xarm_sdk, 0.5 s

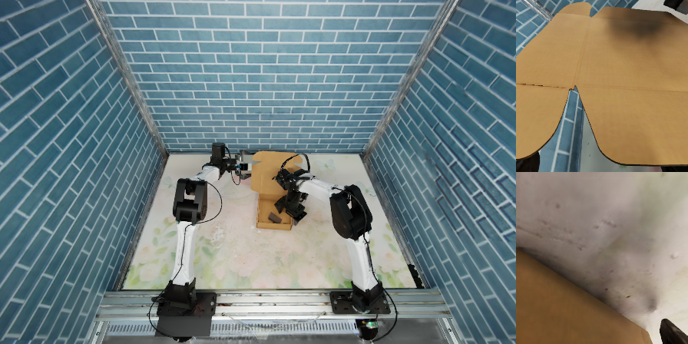R 334 -85 20, -16 6 -99, -70 -71 7, 85. L 559 70 127, 19 -96 -20, -71 0 -70, 92. Camera -121 66 888, 64 -1 -77, -1 -100 1
right.set_servo_cartesian([333.5, -84.7, 20.0, 175.9, 8.9, -45.5])
right.set_gripper_position(785)
left.set_servo_cartesian([559.0, 69.6, 127.5, -105.6, -43.0, -157.9])
left.set_gripper_position(845)

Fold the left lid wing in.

right.set_servo_cartesian([329.7, -88.1, 14.0, 174.2, 8.6, -45.2])
right.set_gripper_position(792)
left.set_servo_cartesian([556.1, 69.3, 125.6, -105.1, -43.5, -159.1])
left.set_gripper_position(850)
